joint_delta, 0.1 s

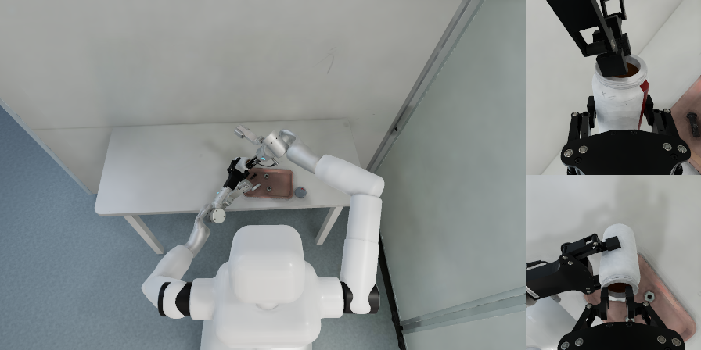R joints 106 10 -113 -67 112 51 -1, 562 49 161, 30 36 -88, 76 -65 0, 19. L joints -17 27 38 -86 13 -1 8, 589 84 107, 90 -44 4, -29 -67 -69, 52. Camera -147 31 1257, 51 -3 -86, -1 -100 2

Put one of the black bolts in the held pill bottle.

R509521501468508497483514 L500500500500500500500460
